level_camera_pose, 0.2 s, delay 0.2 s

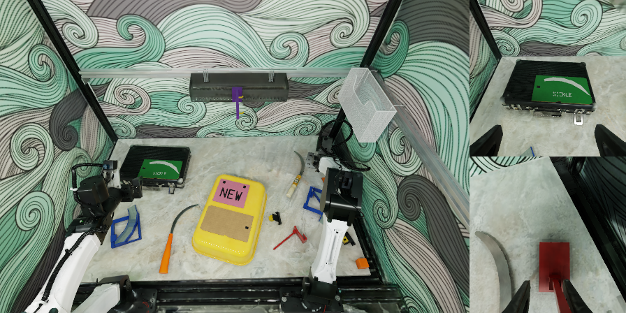R 387 862 687, 21 76 61, 95 -1 -32, 31. L -383 680 461, -1 42 91, 100 1 1, 91. Camera 908, 0 77 64, 100 0 0
R597715422521576561595499468031 L404670365499542591600501501091

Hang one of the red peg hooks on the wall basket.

R598715422523576561594498467031
